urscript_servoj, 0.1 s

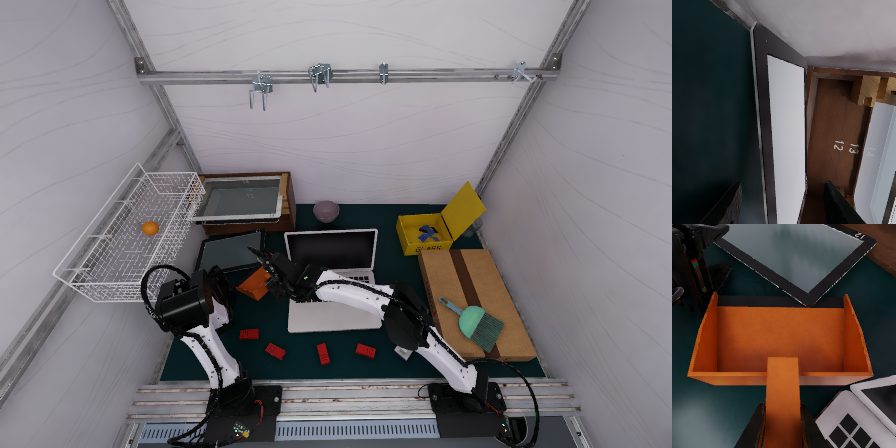R joints 62 139 123 -30 10 10, 315 249 107, 47 52 -71, 76 -65 3, 21. L joints 25 114 25 70 5 -91, 388 475 36, 89 32 -32, 30 11 95, 55. Camera -134 52 890, 66 0 -75, -1 -100 0
servoj([1.0891, 2.4283, 2.1427, -0.5290, 0.1772, 0.1688]) # right
rq_move(199) # right
servoj([0.4336, 1.9878, 0.4345, 1.2204, 0.0857, -1.5859]) # left
rq_move(105) # left

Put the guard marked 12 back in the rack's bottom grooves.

rq_move(255) # right
servoj([0.4290, 1.9973, 0.4432, 1.2245, 0.0836, -1.5895]) # left
rq_move(103) # left
